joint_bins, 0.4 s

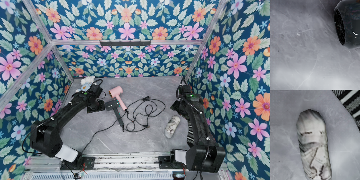R joints -6 74 73 -76 8 38, 249 -354 187, 19 -19 -96, -70 -71 0, 89. L joints -21 89 73 -60 -6 -31, 313 206 134, 26 1 -97, 19 -98 4, 71. Camera -109 -48 883, 62 -1 -78, -1 -100 1

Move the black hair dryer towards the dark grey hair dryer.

128 128 128 128 128 128 239 95 162 162 117 117 78 191
